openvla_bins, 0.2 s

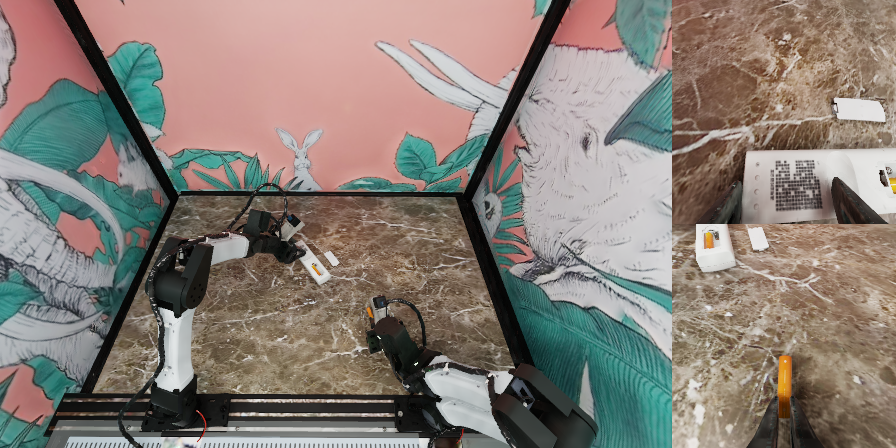R 108 276 878, -27 -21 94, 95 -23 22, 9. L -128 80 1037, 67 14 73, 57 52 -63, 64. Camera 880, 0 -63 -77

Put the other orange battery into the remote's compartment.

122 113 120 129 125 126 10 128 128 128 128 128 128 179
